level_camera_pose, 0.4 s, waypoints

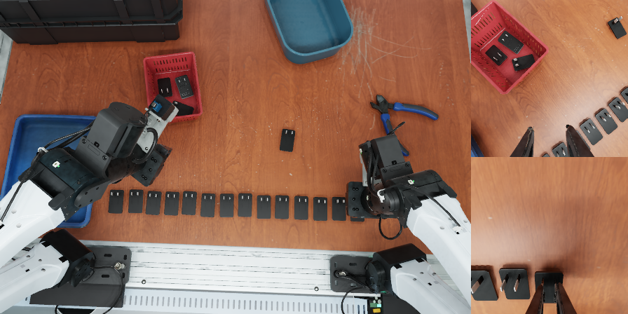R 274 824 127, 1 100 10, 100 0 -4, 14. L -131 724 217, 34 83 45, 80 0 -61, 30. Camera 855, 2 96 26, 100 -2 0
R569706282501600510600500496014 L467681304534583545580500439030

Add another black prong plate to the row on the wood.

R569706282501600510600500496026 L467681304534582545580500440030
